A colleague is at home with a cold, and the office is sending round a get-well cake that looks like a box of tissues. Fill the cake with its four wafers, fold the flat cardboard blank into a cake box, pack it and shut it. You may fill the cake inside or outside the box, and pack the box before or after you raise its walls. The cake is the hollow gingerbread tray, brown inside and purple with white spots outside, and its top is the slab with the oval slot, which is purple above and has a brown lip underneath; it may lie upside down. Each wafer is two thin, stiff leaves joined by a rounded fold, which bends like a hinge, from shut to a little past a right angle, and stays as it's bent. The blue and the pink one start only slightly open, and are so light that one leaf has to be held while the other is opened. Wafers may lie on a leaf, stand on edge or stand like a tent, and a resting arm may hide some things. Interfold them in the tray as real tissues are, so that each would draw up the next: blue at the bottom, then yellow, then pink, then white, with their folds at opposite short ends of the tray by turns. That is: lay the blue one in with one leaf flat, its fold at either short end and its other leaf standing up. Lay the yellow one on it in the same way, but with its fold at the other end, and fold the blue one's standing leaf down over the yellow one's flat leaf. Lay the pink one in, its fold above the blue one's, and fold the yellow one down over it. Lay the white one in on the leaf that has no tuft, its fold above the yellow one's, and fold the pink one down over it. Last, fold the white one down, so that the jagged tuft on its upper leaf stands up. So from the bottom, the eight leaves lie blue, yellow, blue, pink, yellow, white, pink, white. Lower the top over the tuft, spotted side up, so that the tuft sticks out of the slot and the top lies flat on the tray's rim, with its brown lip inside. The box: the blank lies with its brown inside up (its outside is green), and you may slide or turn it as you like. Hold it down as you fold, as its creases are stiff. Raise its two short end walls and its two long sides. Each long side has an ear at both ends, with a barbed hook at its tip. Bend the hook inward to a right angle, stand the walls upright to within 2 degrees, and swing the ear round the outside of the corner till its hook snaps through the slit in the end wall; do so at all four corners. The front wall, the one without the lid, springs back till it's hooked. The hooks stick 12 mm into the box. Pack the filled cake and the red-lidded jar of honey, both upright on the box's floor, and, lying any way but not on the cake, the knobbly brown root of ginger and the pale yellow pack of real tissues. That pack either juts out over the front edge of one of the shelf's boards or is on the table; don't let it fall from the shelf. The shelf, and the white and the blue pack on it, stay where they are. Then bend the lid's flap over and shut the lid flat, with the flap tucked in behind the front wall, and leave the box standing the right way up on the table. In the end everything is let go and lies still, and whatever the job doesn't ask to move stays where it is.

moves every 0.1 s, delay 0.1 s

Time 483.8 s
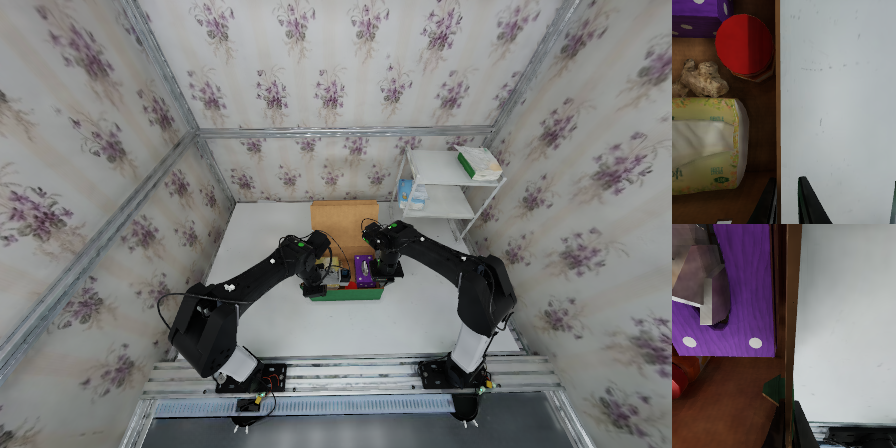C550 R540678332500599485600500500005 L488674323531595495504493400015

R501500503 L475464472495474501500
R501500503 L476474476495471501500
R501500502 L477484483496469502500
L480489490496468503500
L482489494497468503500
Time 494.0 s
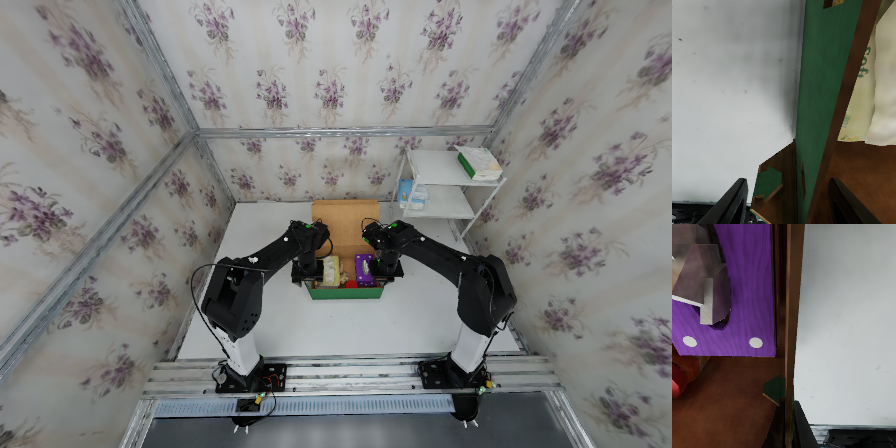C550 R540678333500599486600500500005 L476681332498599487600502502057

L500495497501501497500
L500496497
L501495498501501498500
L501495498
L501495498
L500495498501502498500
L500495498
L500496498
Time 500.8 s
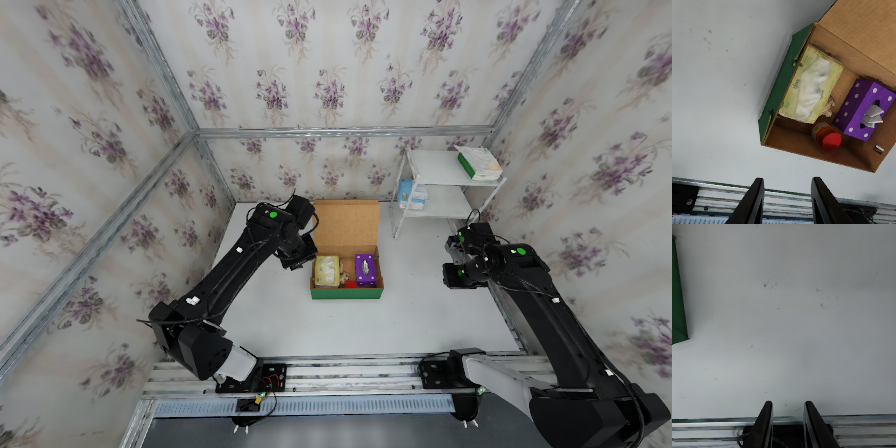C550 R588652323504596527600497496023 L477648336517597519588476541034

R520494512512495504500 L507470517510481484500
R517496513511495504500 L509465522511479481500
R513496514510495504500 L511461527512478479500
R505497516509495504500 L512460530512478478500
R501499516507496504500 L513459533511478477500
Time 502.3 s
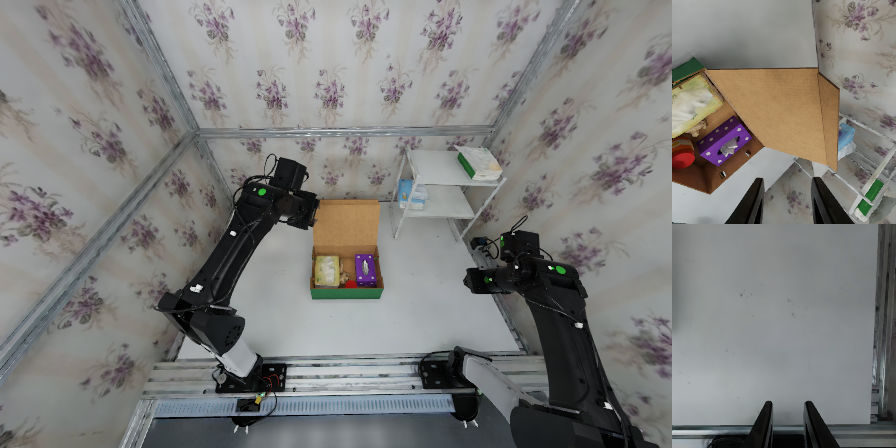C550 R600649322503592538600496500023 L486623369535575556523435573034

R497501516504501505500 L511485531504492485500
R497501516504501505500 L510485530504493486500
R497501516504501504500 L509487526504494488500
R497501516504501504500 L509487524504495489500
R497501516504501504500 L509488521504497490500
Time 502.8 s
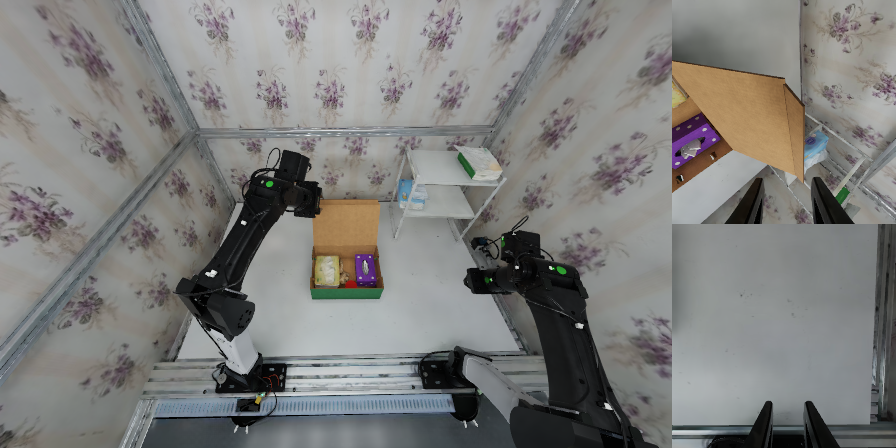C550 R600649322503592538600496500023 L488622378536571560508434574034

R497501516504501504500 L507489517504498491500
R497501516504501504500 L506490515504498492500
R497501514504501504500 L506490514504499493500
R497501512503501504500 L506493512504500494500
R497501511503501504500 L505496510504500494500
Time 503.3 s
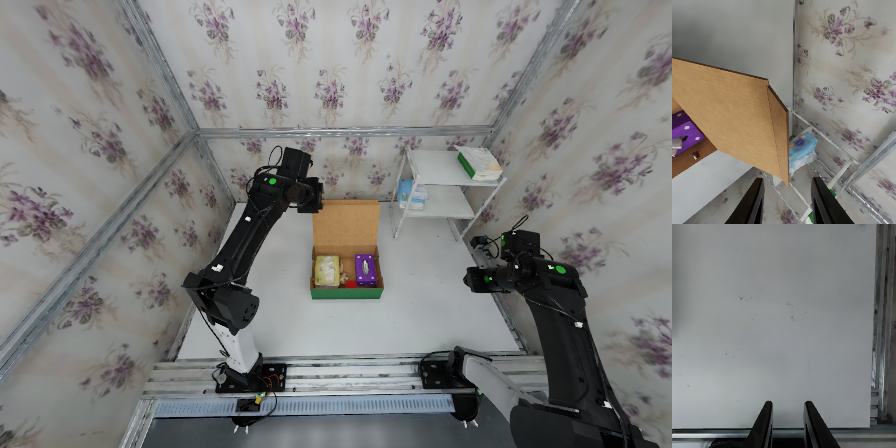C550 R600649323503592539600496500023 L489621381537570561503433574034

R497501511503501504500 L504499508504501495500
R497501511503501504500 L504500506503501496500
R497501511503501504500 L503496505503501496500
R497501511503501504500 L503491504504501495500
R497501511503501504500 L503491504504501495500
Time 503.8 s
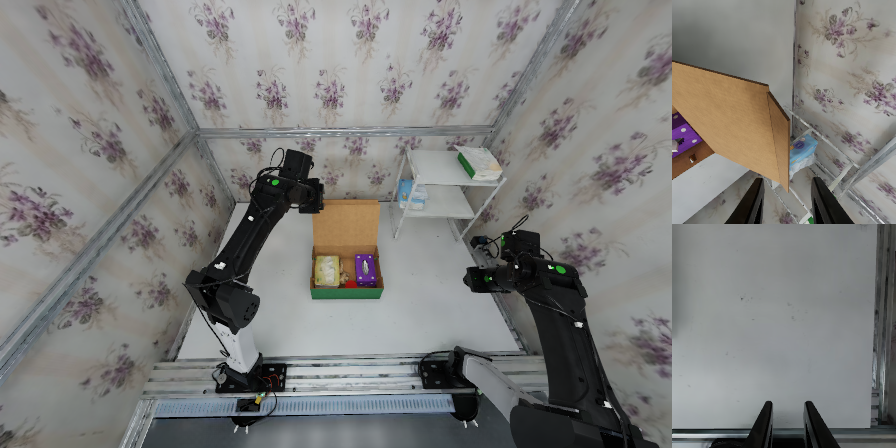C550 R600649323503592540600497500023 L490623383537570561502433575034

R498501510502501503500 L503491504504501496500
R498501507502501502500 L503492503504501496500
R499500504 L503492503504501496500
L503492503504501496500
L503492503504501496500
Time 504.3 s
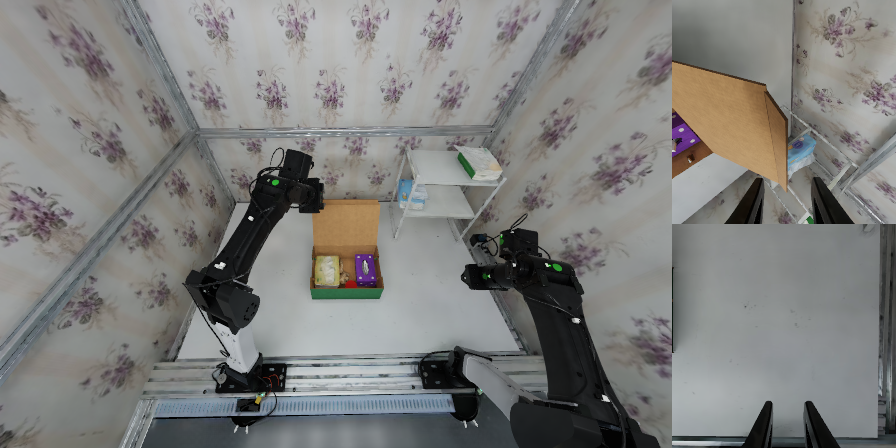C550 R599649325501591542600500499023 L490623383537569562502433574034

L503492502504501496500
L502491501503501496500
L502489501503501496500
L502489500503502496500
L501489501504501497500
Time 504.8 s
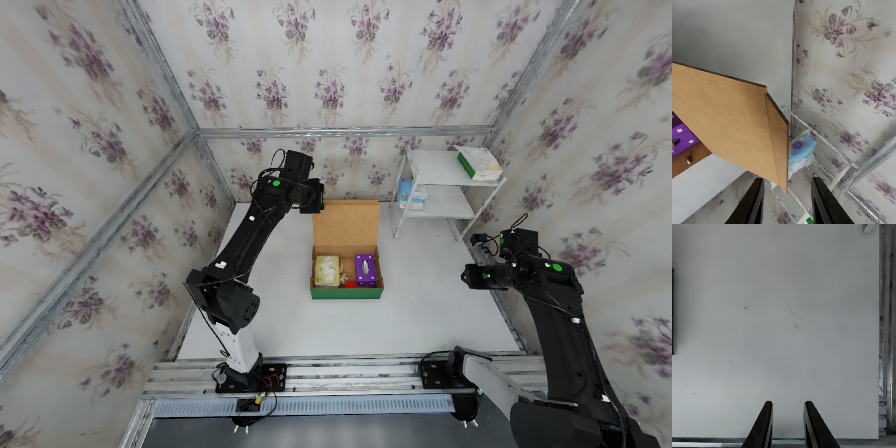C550 R599649326501591542600500499023 L490624383538569562501433574034

L504494504503502497500
L507499508502502497500
L509505510501502498500
L511510513501502498500
L512513514501502498500
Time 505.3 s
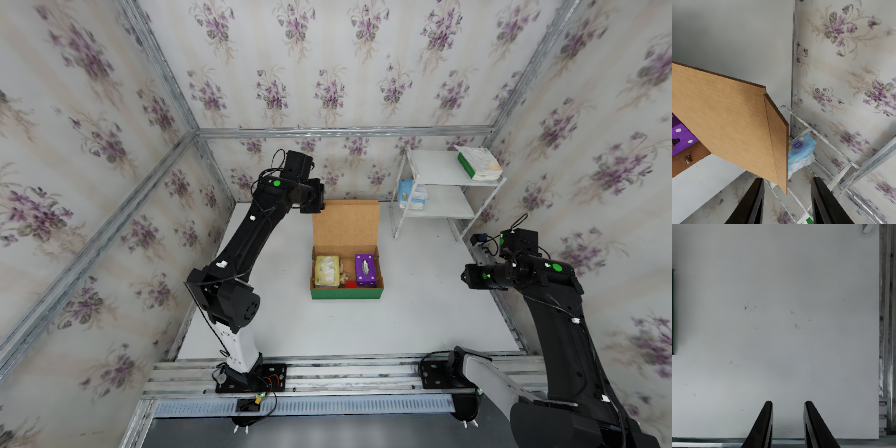C550 R599649326501591542600500499023 L491626385538570561501434575034

L512511513502502497500
L509509510502502497500
L509510508501502498500
L509510508501502498500
L509511508
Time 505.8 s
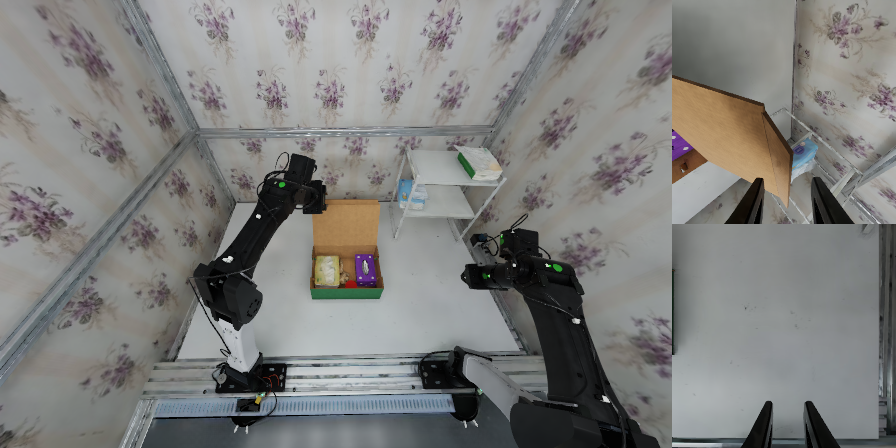C550 R599649326501591542600500499023 L492628387538569561501433574034

L509512508
L509513507
L509512508
L508510506
L508506505
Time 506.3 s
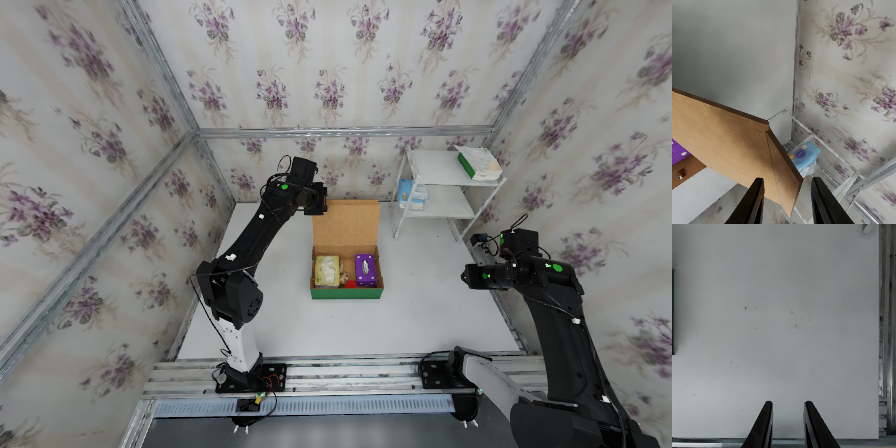C550 R599649326501591542600500499023 L492631389538569561501433574034

L508505504
L507504504
L507505503
L507505503
L507505503
L507505503
L507505503
L507505503
L507505503
L507505503
L507505503
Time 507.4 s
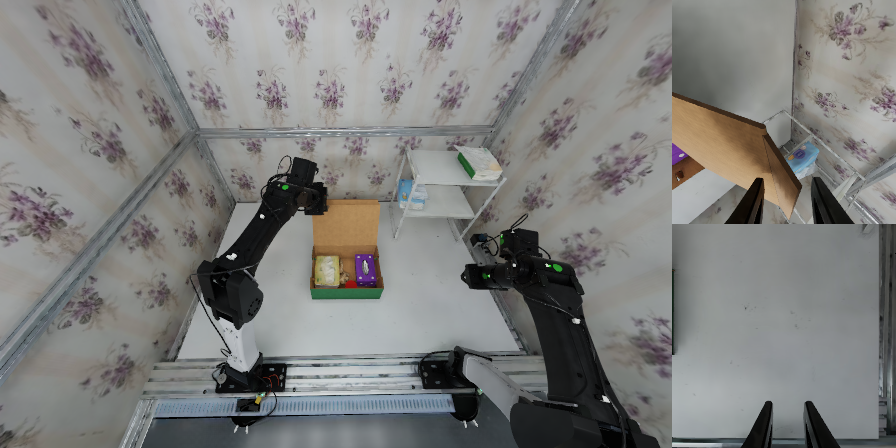C550 R599649326501591542600500499023 L493632389538569562501433574034

L507505502
L506504501
L506504501
L506504501
L506504501
L506504501
L505504501
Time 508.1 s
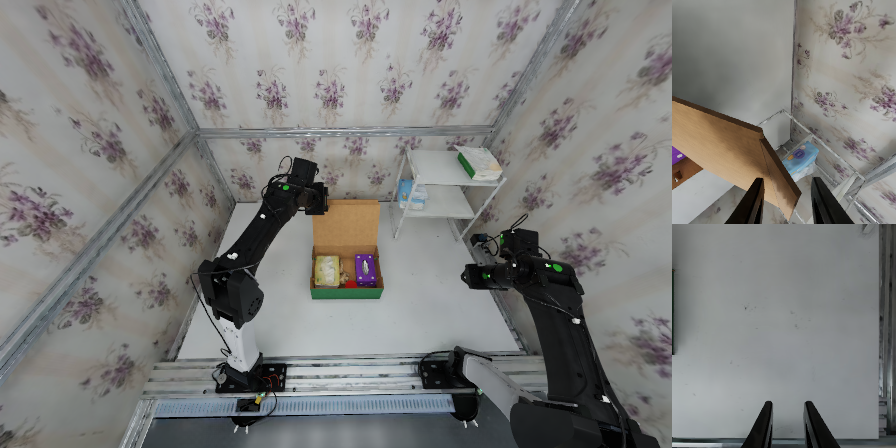C550 R599649326501591542600500499023 L493632390539568562501432574034

L504502500
L503500500
L502500500
L502500500
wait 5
L501500500500500499466
L501501500500500500466
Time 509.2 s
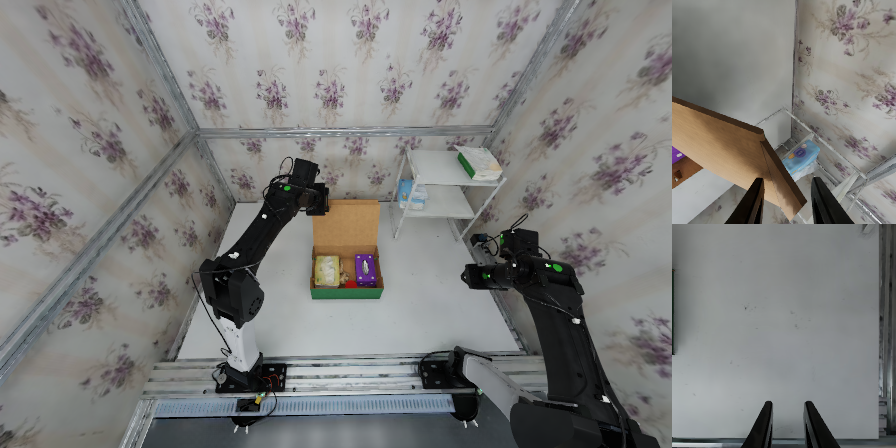C550 R599649326501591542600500499023 L494633390540568561501433574014

L500501500500500500487
hold
hold
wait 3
L499499497
L499500493
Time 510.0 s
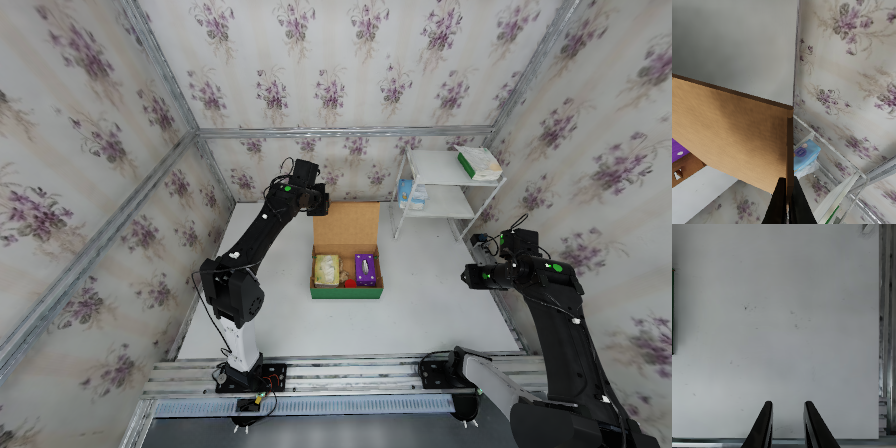C550 R599649326501591542600500499023 L495633390541568561501433574003

L499500491503499500498
L499499489505499501498
L499500490507499501498
L499500491509500501498
L499499492510500501498
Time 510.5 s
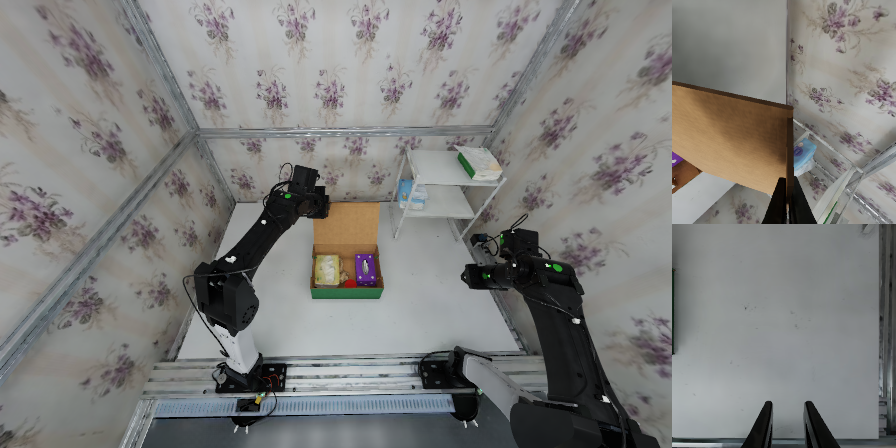C550 R599649326501591542600500499023 L494634389540561568500425567003

L499499492511500501498
L499499492512500501498
L499499492513500501498
L499499492514500501498
L500498492515500501498
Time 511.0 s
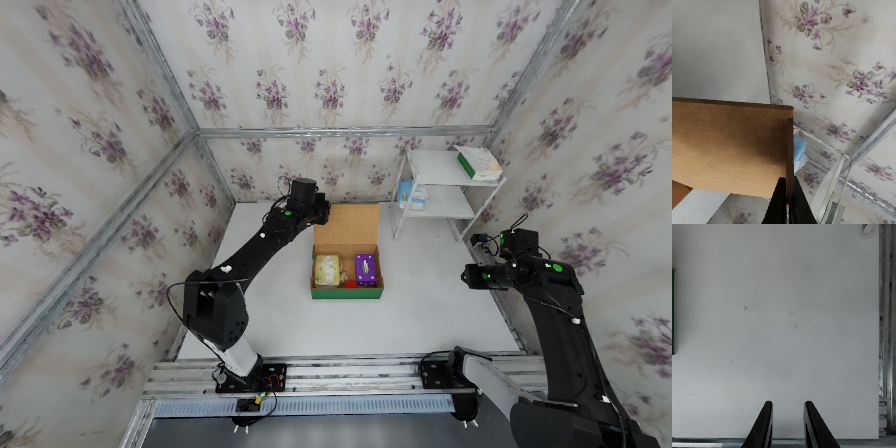C550 R599649326501591542600500499023 L494634389540547578500414551003

L500498492515500501498
L500498492516500501498
L500498493516500501498
L501497493516500501498
L501497493516500501498
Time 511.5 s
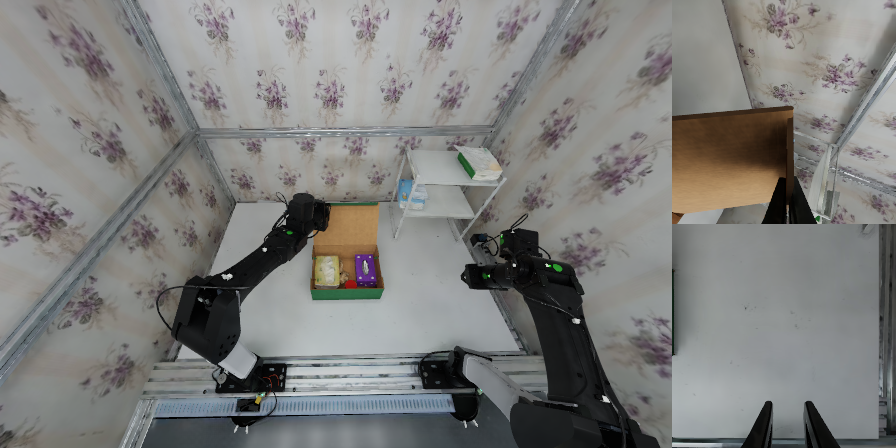C550 R599649326501591542600500499023 L494634388539531587500406533003

L501496493517500501498
L501496493517500501498
L501495493517501501498
L502495493517501501498
L502495494518501501498
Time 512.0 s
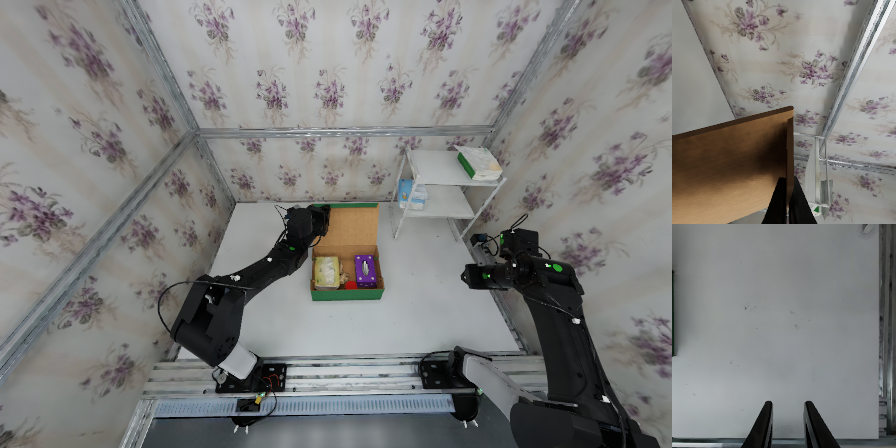C550 R599649326501591542600500499023 L494635386539510592500401511003

L503495496519501501498
L503494497519501501498
L503494496519501501498
L503493495520501502498
L503493495520500502498
